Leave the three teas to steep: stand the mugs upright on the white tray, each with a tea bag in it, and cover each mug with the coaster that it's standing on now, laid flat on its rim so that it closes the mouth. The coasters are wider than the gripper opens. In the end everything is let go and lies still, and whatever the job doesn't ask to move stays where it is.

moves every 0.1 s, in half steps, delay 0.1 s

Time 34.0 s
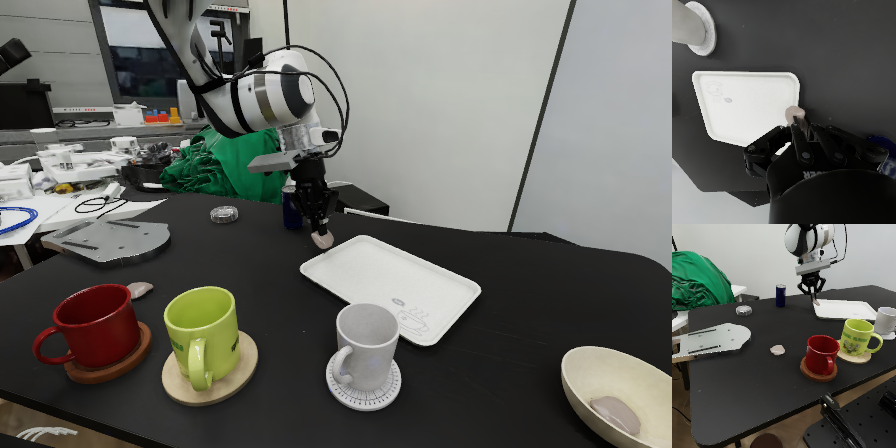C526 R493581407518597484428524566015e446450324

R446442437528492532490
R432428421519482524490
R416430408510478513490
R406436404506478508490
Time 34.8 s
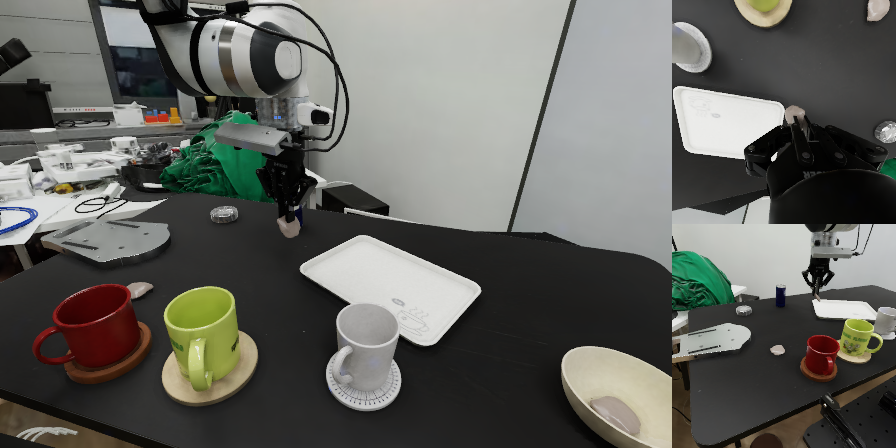C526 R475567393499600500416500555014e448428305

R430480411501484499490
R445482425501488499490
R442480422500486497490
R440478421501484496490
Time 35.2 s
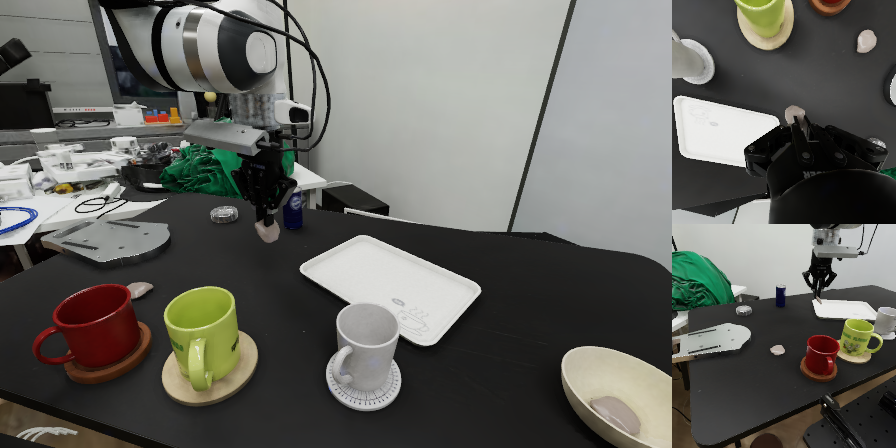C526 R468566386499600499413499549014e445423300

R433478414501482496490
R445482428503486497490
R445480425503486497490
R443480421503484497490
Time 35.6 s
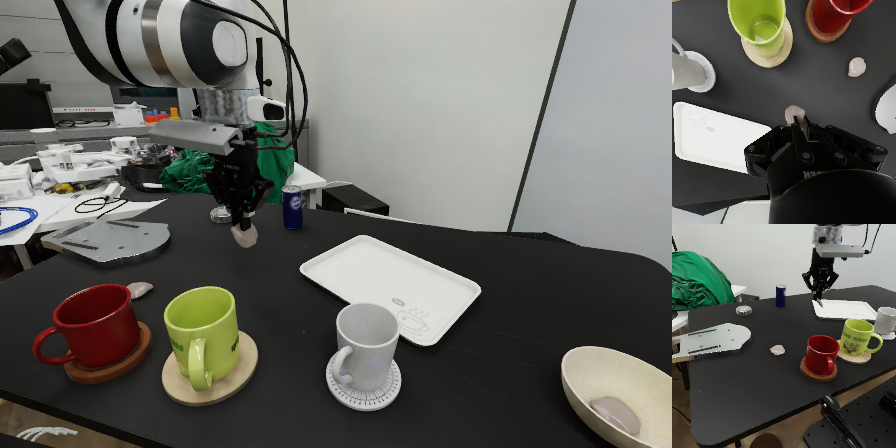C526 R459564378499600499409499542014e442419294

R436478414503482497490
R448480428501486499490
R443478426501486499490
R442478425503484497490
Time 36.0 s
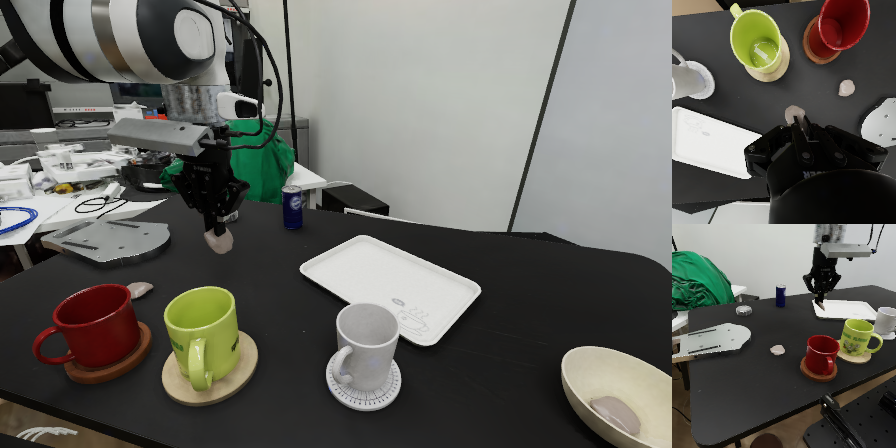C526 R451563369499600499406500535014e439416287

R435478418503482497490
R448482430504486499490
R448482428504488499490
R445480425504490499490
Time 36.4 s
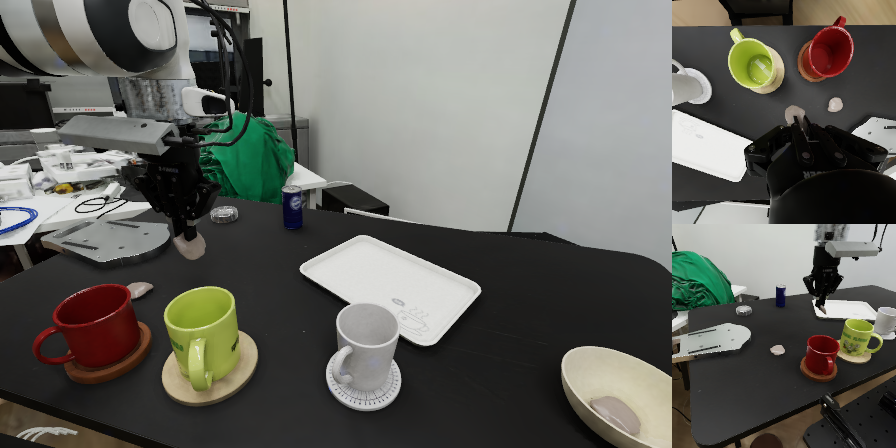C526 R442561361500600499404500527014e437413281

R436480416504488499490
R448482430504492499490
R445484430504492499490
R445486430503492500490
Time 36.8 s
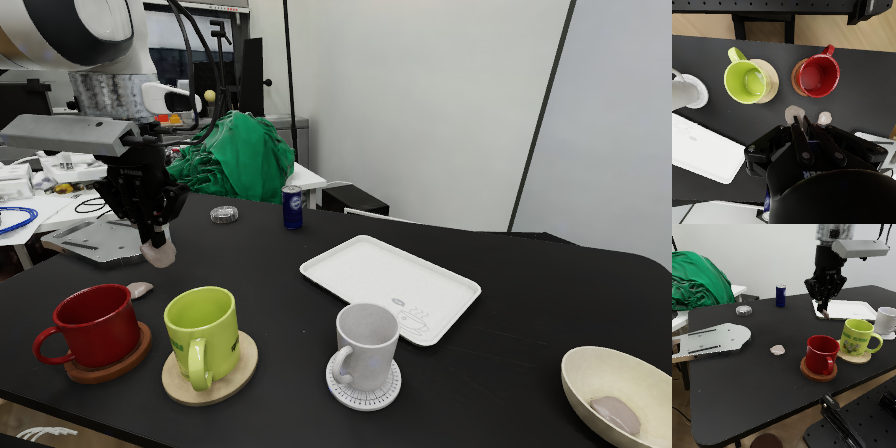C526 R434560353500600499402500520014e434411273

R442488430503492500490
R444488435504494501490
R459488450
R469496457504496501490
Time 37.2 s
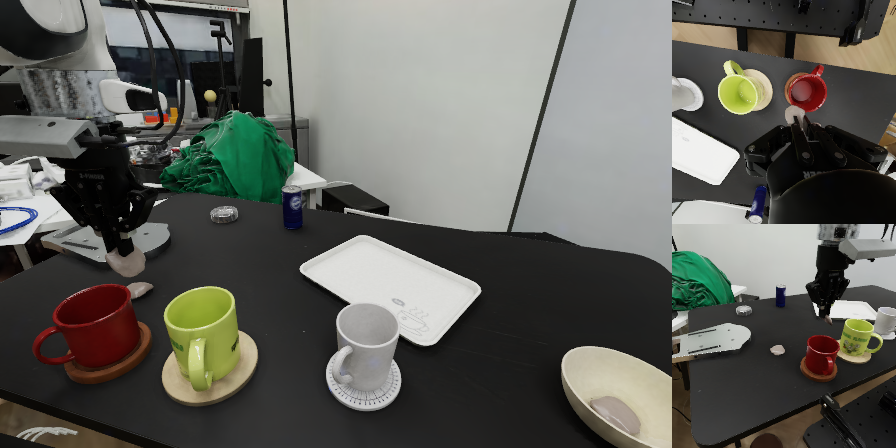C526 R426559345501600498401501512014e432409267

R475502462504496501490
R475508465504494501490
R477508467504492501490
R478508471504492501490
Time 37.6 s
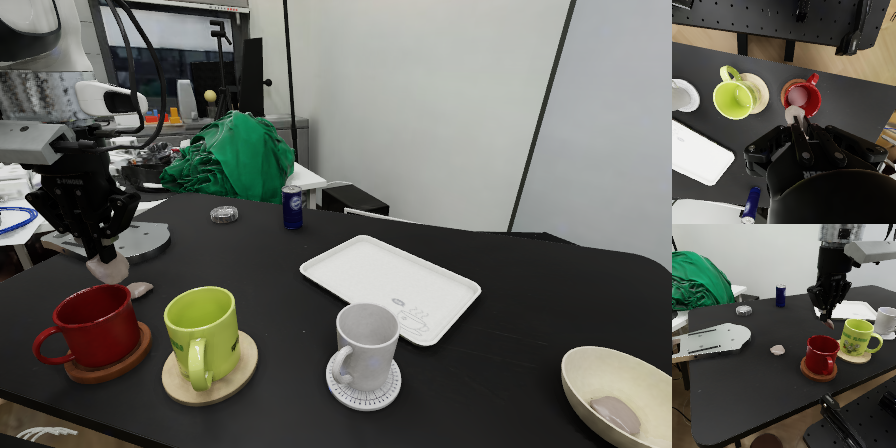C526 R423560342501600499400501509014e432409265

R481506474503492503490
R483506475503494503490
R483506475503494503490
R485506478
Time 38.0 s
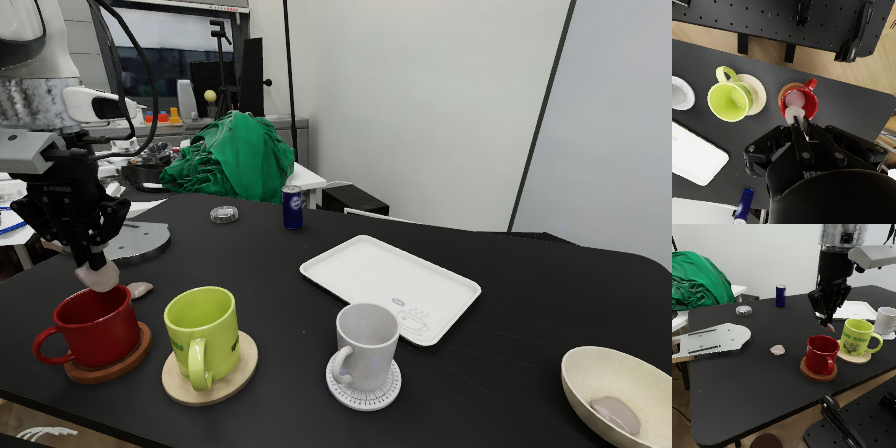C526 R421561340501600499400501504014e431409265

R488504480
R491502483
R494500486
R493500487
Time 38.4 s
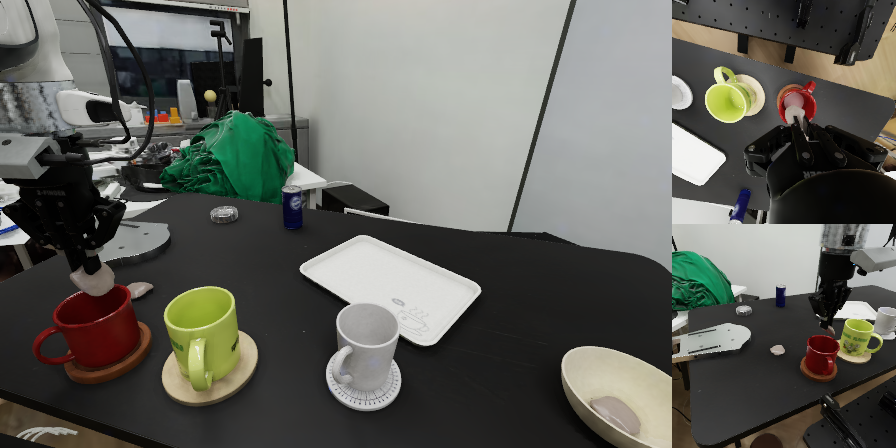C526 R420562339501600499400501502014e431409265

R496498487
R500496492
R501496496
R504494499
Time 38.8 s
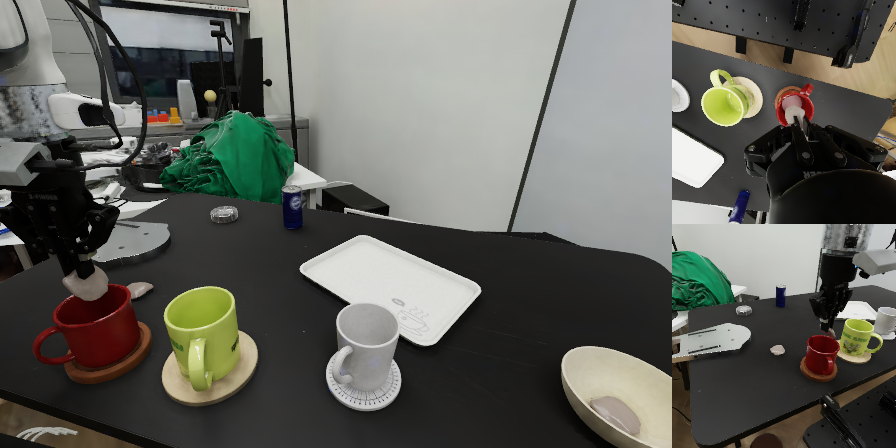C526 R419562337500600500400500503014e431409264

R504496501
hold
hold
hold
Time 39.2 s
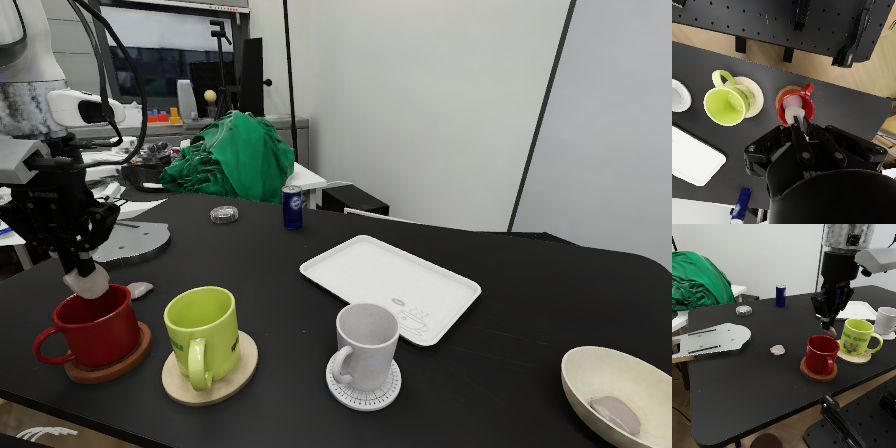C526 R420562337500600501400500503014e431409263

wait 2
R496524499
R493548499
R493570499
R494584500
R494578500
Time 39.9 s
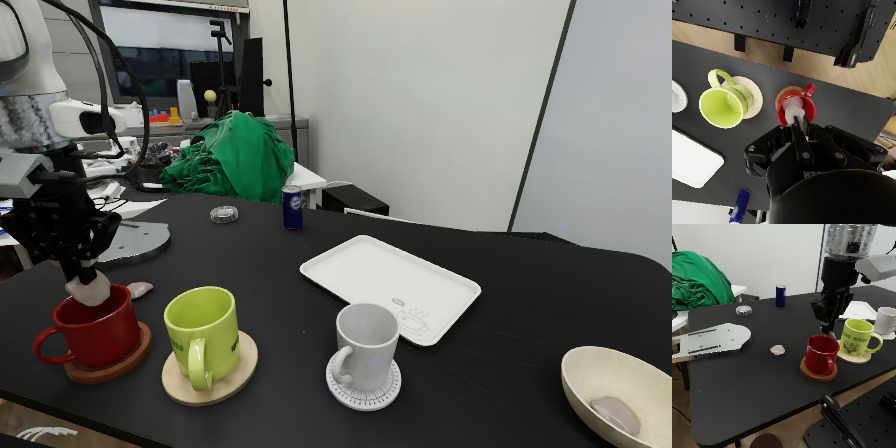C526 R419566337500600502400500502014e431409268

R497572503
R497562509
R497552514
R495540514
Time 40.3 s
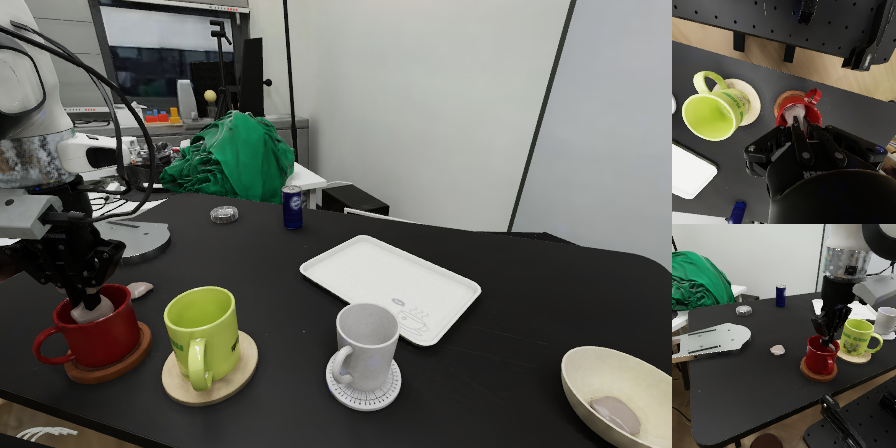C526 R420575335500600501400500502014e431412280

R493534513
R492532511
R490532510
R490534510
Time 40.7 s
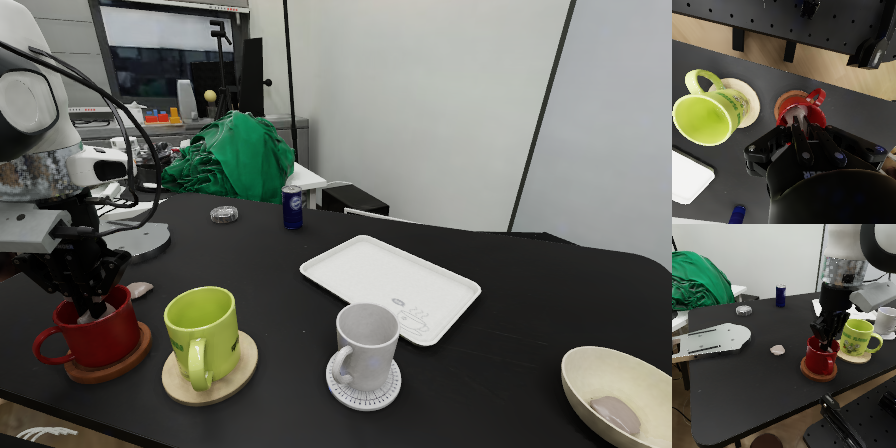C526 R420578336500600501400500502014e431414285

R492534509
R492532509
R493526510
R493520510
